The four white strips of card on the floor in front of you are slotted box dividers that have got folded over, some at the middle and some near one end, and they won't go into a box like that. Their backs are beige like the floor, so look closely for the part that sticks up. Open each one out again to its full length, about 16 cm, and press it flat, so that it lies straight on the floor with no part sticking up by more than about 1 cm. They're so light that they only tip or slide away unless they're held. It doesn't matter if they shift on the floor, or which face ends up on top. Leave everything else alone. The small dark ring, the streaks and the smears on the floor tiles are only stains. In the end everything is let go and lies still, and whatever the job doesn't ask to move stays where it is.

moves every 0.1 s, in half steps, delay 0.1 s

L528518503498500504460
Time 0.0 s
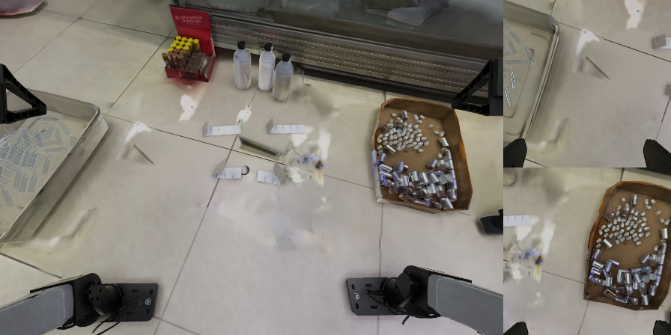C564 R590561308504586551600497499092 L411560304499588547600501501092

L554536506495500509460
L587556510496498516460
L599562510499492520460
L602568509499484522460
L594568512498480524478
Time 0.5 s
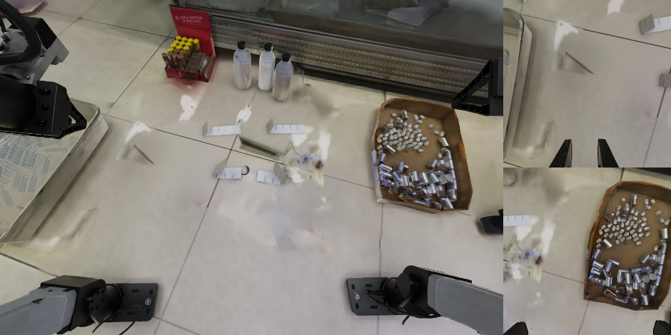C564 R590561308504586551600497499092 L432573305495591541599510491003

L594572519500478525500
L596578524499478527500
L599578523500478525500
L602574525503480524500
L607568528507482522500
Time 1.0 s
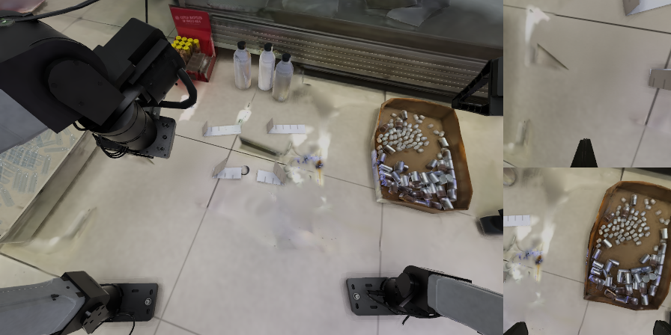C564 R590561308504586551600497499092 L455592306475591532595529491000

L615558535511486517500
L618554534509488516500
L619558532507488517500
L614556529508490515500
L609554529509492514500
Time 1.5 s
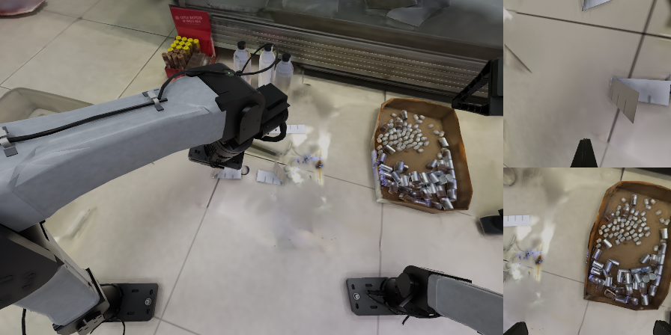C564 R590561308504586551600497499092 L480609311460587529590544492000

L584538525509492509500
L567524522512494504500
L538506518511494501500
L522496514510496498500
L512492511508498498500
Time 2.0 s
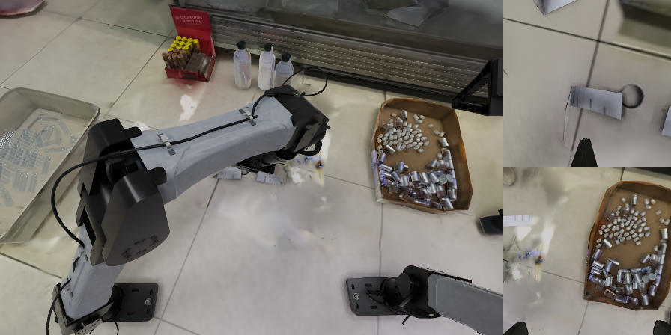C564 R590561308504586551600497499092 L492616312454584528587549494000

L510492510508498498500
L510492510507500499500
L510492512507500499500
L507496508
L503500504
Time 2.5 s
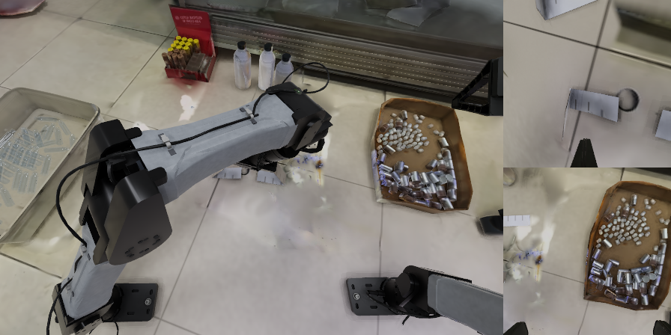C564 R590561308504586551600497499092 L493615314455584530588548496000

hold
hold
hold
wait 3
L488530496
L477560492
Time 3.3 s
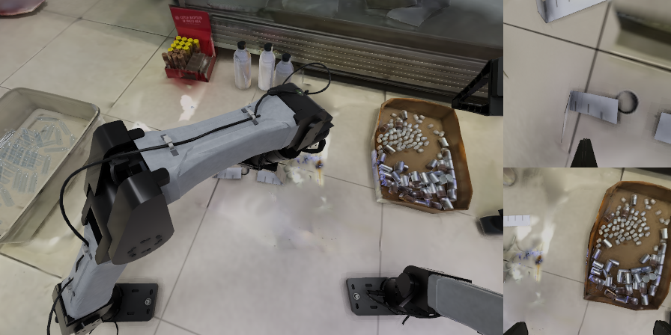C564 R590561308504586551600497499092 L493616314455584531587548496000

L461582488
L455574492
L461548497
L463530501
L468512505
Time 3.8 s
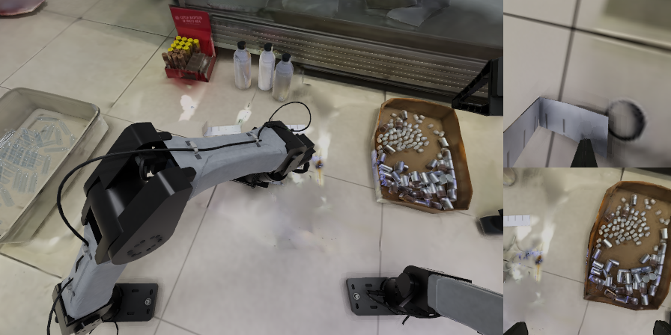C564 R590561308504586551600497499092 L488636311453583530586551495000

L471504507
L472510505
L472516505
L473516504
L473514504
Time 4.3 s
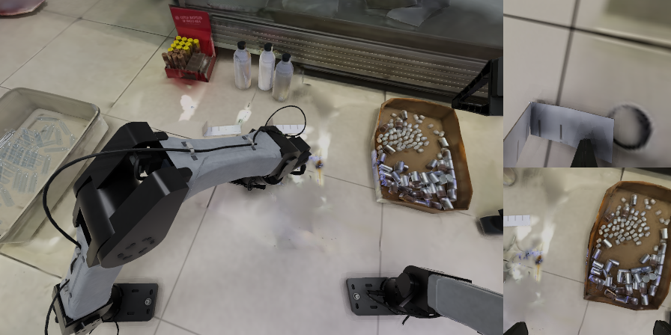C564 R590561308504586551600497499092 L488636312455583533587549495000

L474514502
L474514502
L474514502
L474514502496498500500
L474516502496498500500
L474514502494496499500
L475514500493496501500
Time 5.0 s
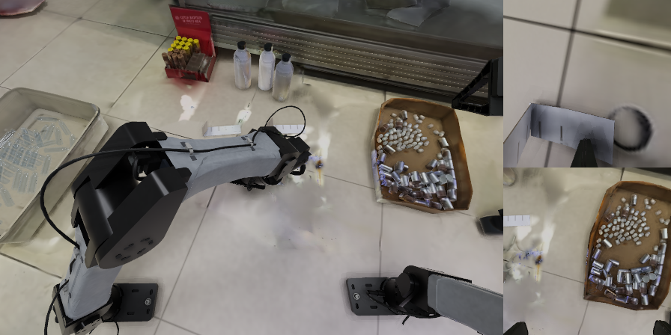C564 R590561308504586551600497499092 L488636312455583534587549495000

L475514500493496501500
L475514500493496501500
L475514500493496501500
L476514498493496501500
L476514498493496501500
L479514498493496501500
L479514498493498501500
L479514498493498501500
L477514497493496501500
L479514498493496501500
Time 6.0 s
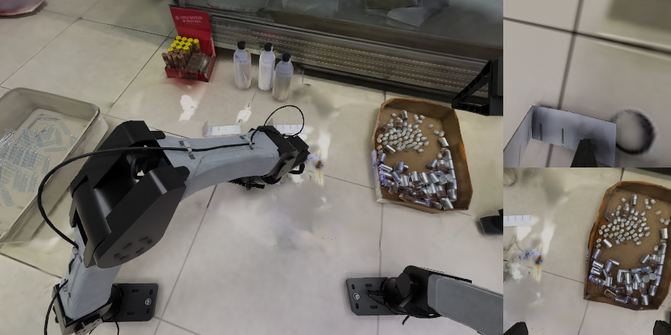C564 R590561308504586551600497499092 L487636313455583534587549495000

L479514498493496501500
L479514498493496501500
L479514498493496501500
L470508497494496499540
L462502498493496496540
L462506498492496489540
L472516489490498485540
L470518488487500482532
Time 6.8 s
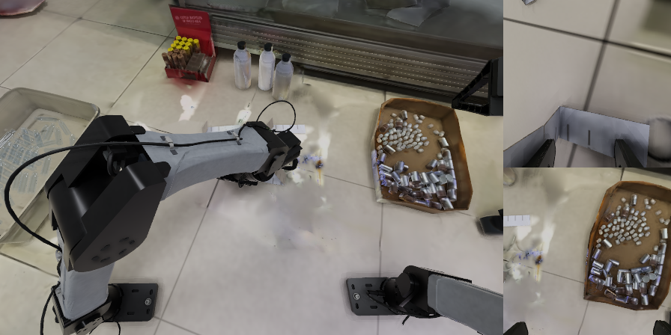C564 R590561308504586551600497499092 L481632314455582536587549498067

L477526488486500479513
L475532482482502474500
L467532480484502471500
L466534479482502466500
L464536478480502465500
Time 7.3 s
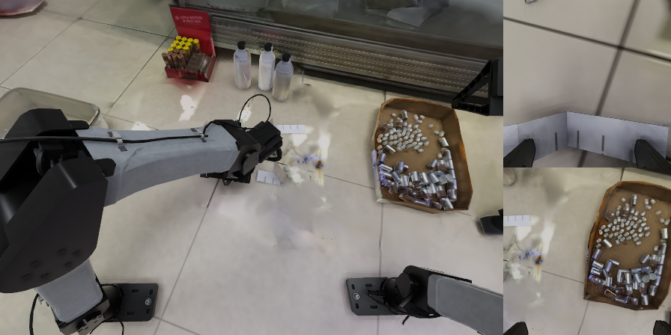C564 R590561308504586551600497499092 L479633315474589537596529498079

L467538478480504465500
L469538474483504464500
L472538471484506471500
L474536472484506475500
L475532471484506487500
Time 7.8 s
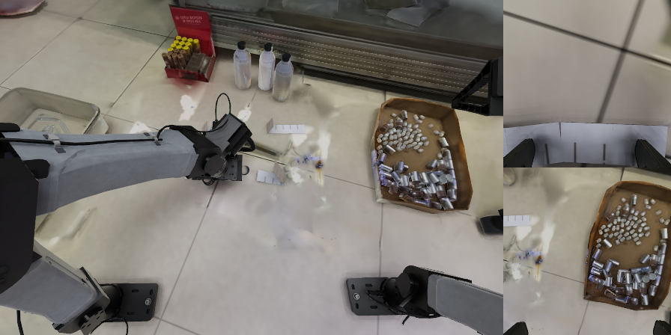C564 R590561308504586551600497499092 L477636316500593536600501498079

L475528471484504496500
L477530472484504500500
L477530472485502503500
L476528473485502503500
L476528473486502504500
L478514477490502502500
L481500481494502499500
L484476487499502493500
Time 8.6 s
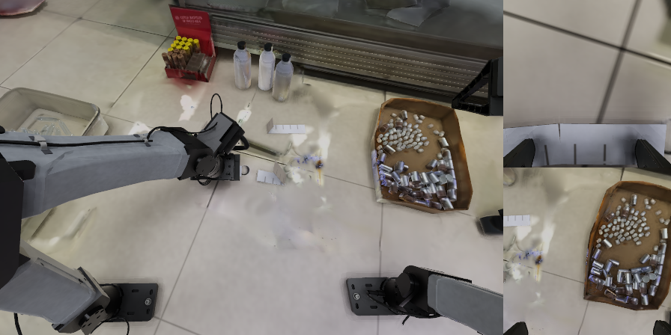C564 R590561308504586551600497499092 L477635316503594535600499496079

L492452494506502489500
L500436500512502486500
L508424506516504483500
L504444500511504488500
L502468496505504491500
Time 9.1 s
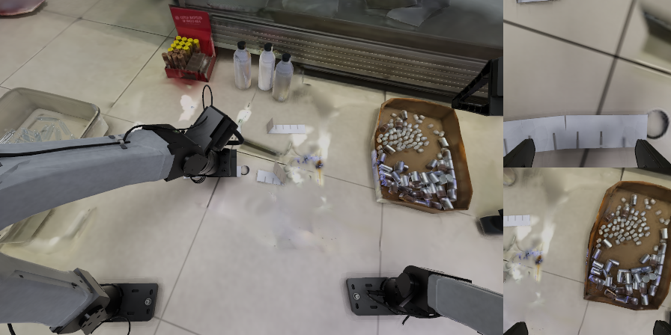C564 R590561308504586551600497499092 L476627316508591541600493497079

L498484495
L498488495
L499488493
L499488493
L500488496
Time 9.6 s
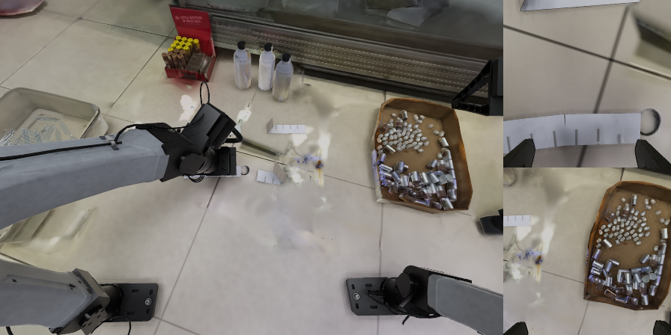C564 R590561308504586551600497499092 L476626316509591541600492496079

L501490498
L501496498
hold
hold
hold
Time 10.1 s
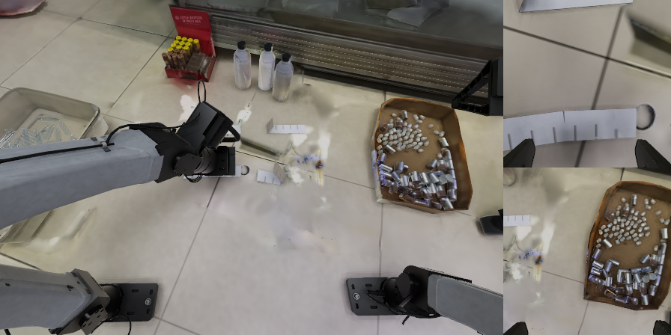C564 R590561308504586551600497499092 L476625316511591541599490495079

hold
R478520516497500505460 L498498512501498507460
R456542531495498509460 L497498523498496512460
R431570549492498516460 L499496545499494520460
R416590559489502521460 L502494569503492524460
R410598563487504525460 L497498573503492529472
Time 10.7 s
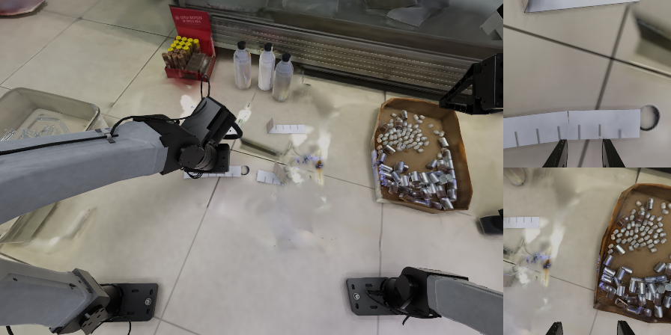C564 R579572317496587549600503503012 L476624320502593537600499497002

R406600561483506527478 L495500572501492532500
R404598560483504527500 L494500574503492533500
R400598560484504530500 L495500577504492531500
R396598558484502530500 L492500575504492531500
R397598556484502530500 L492500575503492533500
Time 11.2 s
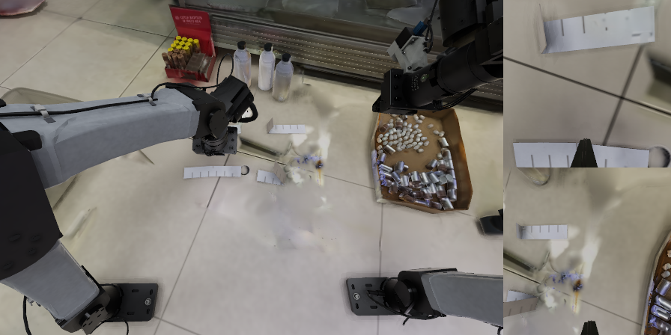C564 R560592333483589543598517504000 L475623331483593533598518500000

R396598555482502529500 L492502575503492533500
R396600555482502529500 L493504576504492534500
R395598557482500529500 L493506573504492534500
R395592560484500530500 L493506573504492534500
R399576562488500530500 L492506570506492531500
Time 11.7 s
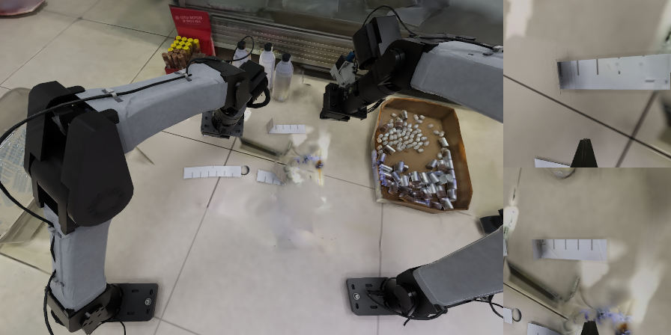C564 R542613344470589534595531502000 L475623341466589529594535501000

R403560562491500529500 L491506568507492529500
R422540549494500524500 L490508553507494524500
R436526539494500520500 L492510545508494520500
R459506526497500514500 L493512530506494514500
R472494519501500512500 L495514522509494509500
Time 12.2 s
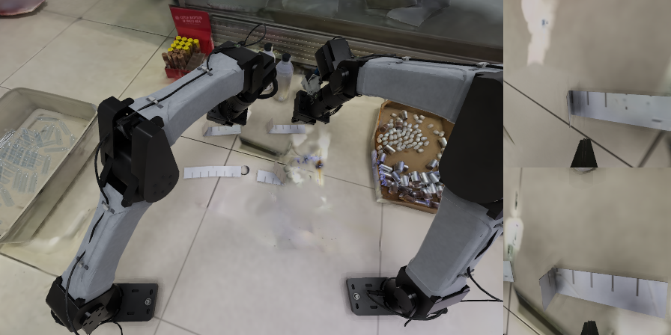C564 R530626352461587529591541500000 L475622350456585529589546503000

R482488513502500508500 L494516515507496508500
R484488512503500506500 L494516508505496507500
R484490512503498506500 L494516508503496506500
R484490512503498506500 L494516508503496506500
R486492509 L496516507503496506500
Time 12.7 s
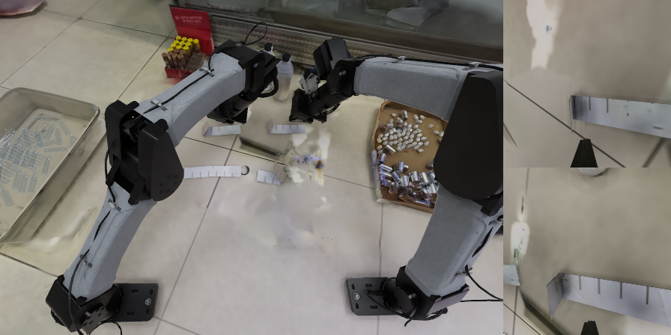C564 R528624353459586530590543501000 L475622351454584530588547504000

R492498502 L497514505
R496502500 L498504504
L501496503
L502496501
hold
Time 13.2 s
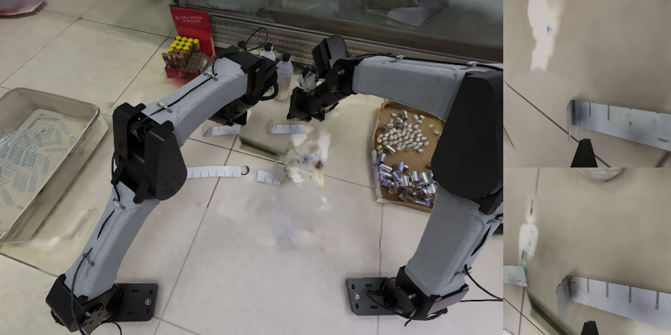C564 R527624354457585530590544501000 L474624351452582530587549506000

hold
hold
R485516494 L490516497
R468530487500502500500 L480532496
R468550483 L471542491
R479572475489504494500 L470522493
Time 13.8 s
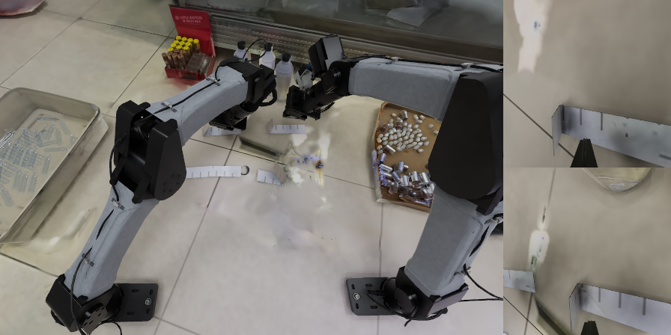C564 R521624355454582533588547504000 L472634351450582528586550506000

R498576478488506493500 L480498499502504496500
R506570480490506493500 L485492499503506495500
R507552483492504494500 L486496497
R507540483495504493500 L484502496
R508536484495504493500 L487506495
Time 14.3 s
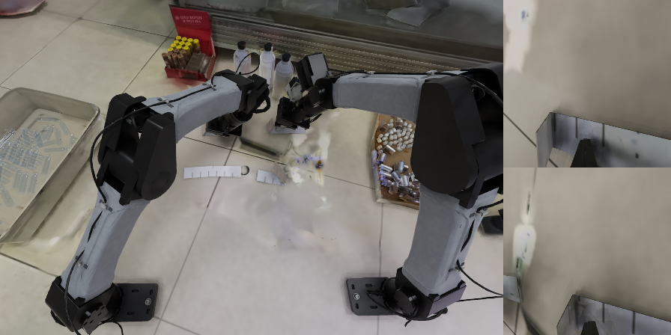C564 R519633354455583532588547502000 L470636351452582531587549506000

R511536483495502493500 L487510495
R514534482494502494500 L487510495
R514532482492502494500 L487510495
R514528482494502494500 L488510493
R513524484494502494500 L488510493494500499500
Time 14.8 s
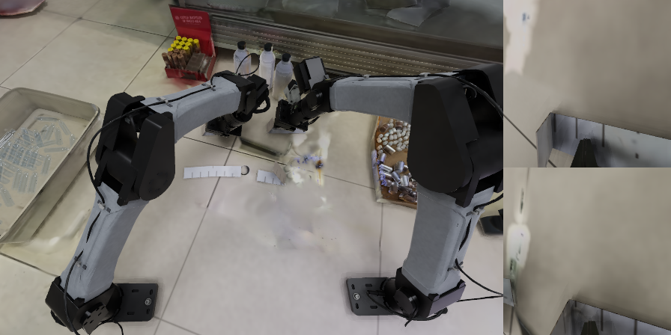C564 R518635354455584532589546502000 L470636351452582532587549506000

R513522484494502494500 L488510493494500499500
R513522484494502494500 L488510493
R514518487496502495500 L488510493
R510516490496502495500 L488510493494500499500
R510514490496502495500 L492510494494500499500
